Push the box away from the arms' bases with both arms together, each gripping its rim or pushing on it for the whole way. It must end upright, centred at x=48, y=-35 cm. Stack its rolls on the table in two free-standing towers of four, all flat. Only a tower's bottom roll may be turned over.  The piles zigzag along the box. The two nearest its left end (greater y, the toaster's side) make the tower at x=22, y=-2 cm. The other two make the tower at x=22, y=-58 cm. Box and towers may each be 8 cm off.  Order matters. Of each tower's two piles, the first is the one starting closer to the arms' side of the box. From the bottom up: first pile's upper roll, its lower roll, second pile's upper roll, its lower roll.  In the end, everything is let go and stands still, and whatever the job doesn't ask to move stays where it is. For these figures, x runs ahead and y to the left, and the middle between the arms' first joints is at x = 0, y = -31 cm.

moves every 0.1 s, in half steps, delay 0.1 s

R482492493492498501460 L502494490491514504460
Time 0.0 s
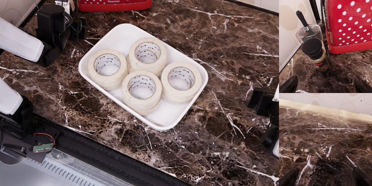C563 R599665337526547585597490476090 L440662406499540591598518493089

R465486485482494504460 L505490478483526510460
R441472476480494505474 L509480465479534512474
R429468473478492505494 L514476457478536514495
R430476470476494506500 L518488452475536513500
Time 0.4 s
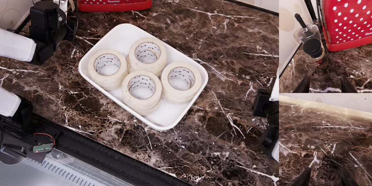C563 R593661335522552583597490480046 L440659403506545589596520483047

R429488464473498508500 L517494451472536515500
R429492459473500508500 L516494447472534515500
R432490460475500507500 L514494448473532514500
R434488460475502507500 L515492445475534513500
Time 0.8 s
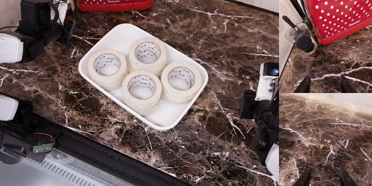C563 R580657331516560579599490487045 L442657395517555582591523466046

R434486460474504505500 L512494444473534514500
R436486461476504504500 L512494444475534513500
R437486458476504504500 L514492443477534512500
R438488455476506504500 L512494440477534512500
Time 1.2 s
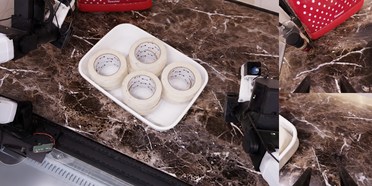C563 R567655326511568572599491493045 L444655388525565572583524450046

R439488457477506504500 L511492442477534512500
R439488457477506504500 L513492441477534512500
R439488457479508503500 L512490440477534512500
R443488460482508504500 L512492440478532510500
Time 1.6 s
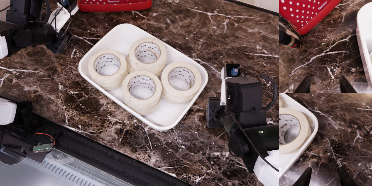C563 R554654321507576564600493498045 L446655380530574560573522436046

R440494459479508503500 L513494437478534510500
R440498459479510503500 L514494434478536510500
R442498463481508502500 L515494436480534509500
R442498463481508502500 L517494435480536509500
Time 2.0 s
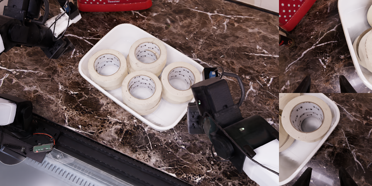C563 R539653314503584555600495502045 L447655371533583545560518422046

R441498465481510502500 L516494434480536509500
R441498467483508501500 L513494437479534507500
R444498468484508503500 L514496439479534507500
R452498471487508501500 L511496442479530507500
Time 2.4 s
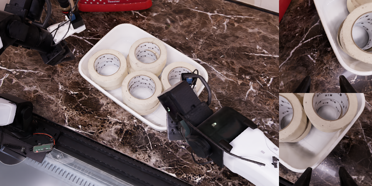C563 R529654309501588547600496504045 L448655364535587534549514414046

R458498475487508501500 L512498449481528506500
R464498479489506500500 L510498454485524505500
R473496484491506500500 L510498463486520504500
R477496484492504501500 L508496468486520502500
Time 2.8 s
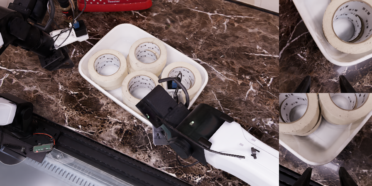C563 R521655306501591541600497503045 L449656357534591523538509408046

R481496487492502501500 L508492474486518502500
R482496488490500502500 L507492477487518501500
R482496488489500500500 L507492477487518501500
R481494487489498500500 L508492474487518501500
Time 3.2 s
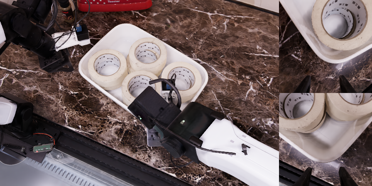C563 R518656305500592538600499503045 L449656355533593515531505405046

R481496487489498500500 L509492476487518501500
R485496487491498500500 L508492479489516500500
R491496491494500501500 L507492482491512500500
R496494491 L506492484495508498500
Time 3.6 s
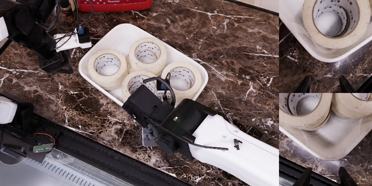C563 R515656304499594535600499504045 L450657353532594510525502403046

R498492495 L508490488495506498500
R499492494 L506490489497504497500
R498492496 L507490490497504497500
R498492496 L505490491497504497500
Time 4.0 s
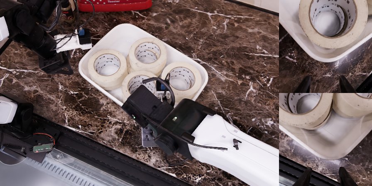C563 R515656303499594534600500504045 L450657352531595509524501403046

R498492496 L505490491497504497500
R498492496 L505490491497504497500
R498492496 L505490491497504497500
R498494496 L505490491497504497500
R500498496 L505492491
L504494494
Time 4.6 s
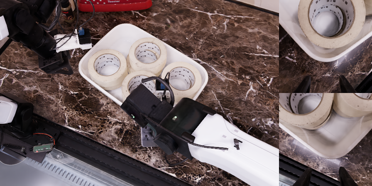C563 R515655303499594534600500504045 L450656352532595508523500403046

L502496495
L503498497
hold
hold
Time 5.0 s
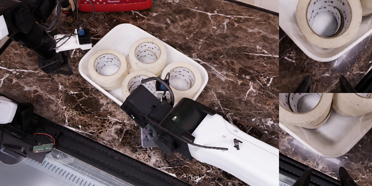C563 R515655303499594533600500504045 L450656351532594507522499402046

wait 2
R505512502 L509512500
R512526501 L514524502
R512548503 L515546504
R511566504 L509568505
R509554516 L511560510
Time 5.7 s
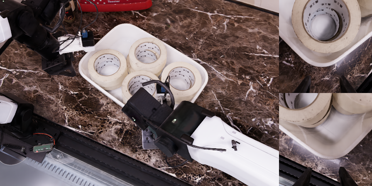C563 R516659302500595532600499504045 L452659351533594506520499402046

R506536528 L520538520
R514518536 L529518526505494498500
R524512533503494503500 L531512526504492498500
R544512535500490500500 L536508528504488498500
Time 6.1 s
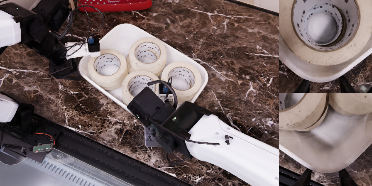C563 R517664305498595531600501503045 L455665352532595504520498402046

R562508545504490498500 L550502534504488498500
R575504556507488497500 L562500540505488496500
R578500562510484498500 L571496545506486495500
R567498558510482498500 L567496547509484491500
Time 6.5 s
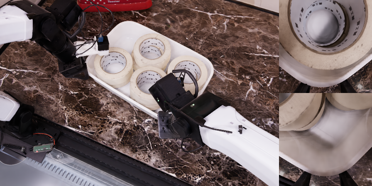C563 R526665310498596528600501505045 L460666354529596503523496403046

R566498558511480500500 L569494550509482491500
R563498562511478500500 L572492553511482491500
R558498562512478501500 L573490555511482491500
R558498566512478501500 L576490558513482490500
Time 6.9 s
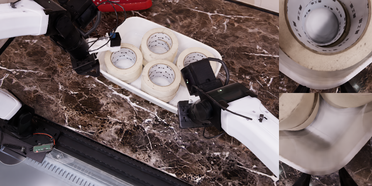C563 R539666317497596528600500508045 L468667357527596503528495404046

R556492571512476501500 L579490559515482489500
R552488573514478502500 L579490559515482489500
R554486577514478502500 L582488562514482487500
R558486577514478502500 L584488561514482487500
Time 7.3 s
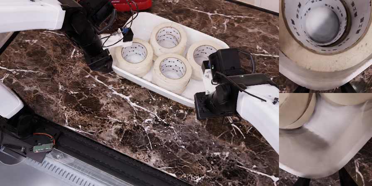C563 R551667324496596526599500515045 L477667361526596505533495406046

R555488574514478502500 L582488560514482487500
R554488572514478502500 L581490558514482487500
R553488570514478502500 L580490556515482489500
R546490563513480501500 L572492553515484489500
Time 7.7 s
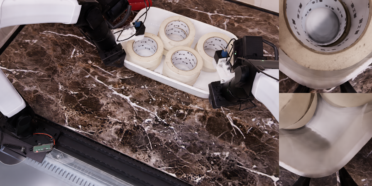C563 R560667332494596526598501520045 L485667365526596506538496408046

R538490555512482501500 L565492548513486490500
R519490538512486501500 L548492540512488488500
R508490527510490502500 L535492535511490491500
R498468510510492502500 L521470523511492491500
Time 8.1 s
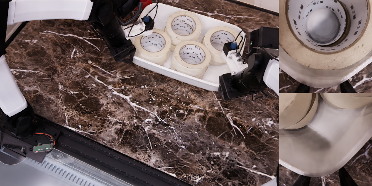C563 R567666338493596528597500525045 L491666368526596508542497409046

R497446499508494503500 L512448517511494491500
R499430498508512503506 L512432517511504491505
R499422498508528503506 L512420517511516491505
R488426518505542502500 L529416531511524491500
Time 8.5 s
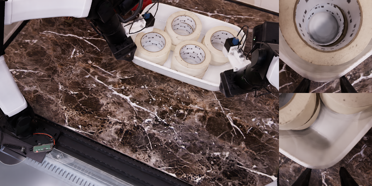C563 R566660338493595530597500523048 L491662368527596509542497409048

R479432536503550501500 L541424543506530495500
R471456557501552502500 L547458551502532499500
R472486565496556502500 L548500558499530507500
R483512549492548501500 L527528541494524511500
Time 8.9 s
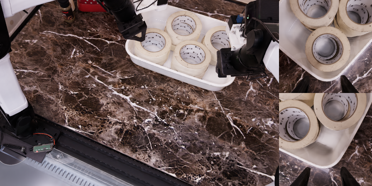C563 R560648348499594535600501501050 L503647377536593510526500403050

R486518543494544501500 L524530535496522511500
R493510538497540499500 L521520532496520506500
R492502541501536497500 L523512538499516503500
R492502536501530497500 L519514533500514504500
